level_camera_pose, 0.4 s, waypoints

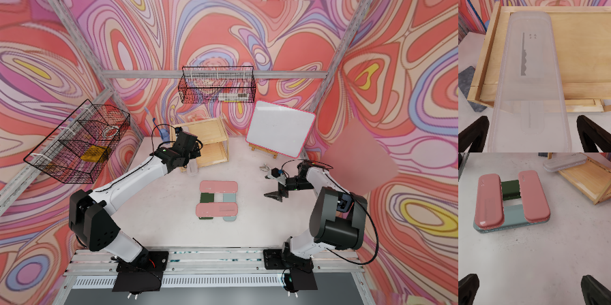R 182 661 331, -83 53 17, 21 1 98, 92. L -218 564 480, -21 61 76, 96 0 26, 92. Camera 795, 0 77 63, 100 0 0
R545665333417553517521501598092 L446641370479561576596500526092

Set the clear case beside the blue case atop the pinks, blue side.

R545665332417554515519502598093 L445641371479560577596500527093
